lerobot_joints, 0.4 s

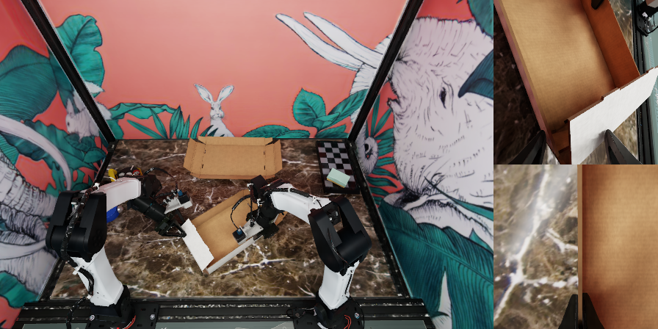R joints 32 103 66 -54 -19 -94, 234 -95 39, -18 28 -94, 81 58 1, 3. L joints -6 106 65 -63 47 68, 253 153 63, -25 -71 -66, -85 -17 50, 60. Camera -126 -58 870, 64 -1 -77, -1 -100 0
{"right_j1.pos": 31.8, "right_j2.pos": 102.6, "right_j3.pos": 66.3, "right_j4.pos": -53.5, "right_j5.pos": -18.8, "right_j6.pos": -94.0, "right_grip.pos": 3, "left_j1.pos": -5.7, "left_j2.pos": 106.4, "left_j3.pos": 64.6, "left_j4.pos": -62.9, "left_j5.pos": 46.7, "left_j6.pos": 68.2, "left_grip.pos": 62}

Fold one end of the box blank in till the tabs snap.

{"right_j1.pos": 32.2, "right_j2.pos": 101.8, "right_j3.pos": 65.5, "right_j4.pos": -52.7, "right_j5.pos": -18.2, "right_j6.pos": -93.2, "right_grip.pos": 0, "left_j1.pos": -6.4, "left_j2.pos": 96.2, "left_j3.pos": 53.9, "left_j4.pos": -45.2, "left_j5.pos": 46.0, "left_j6.pos": 46.9, "left_grip.pos": 62}
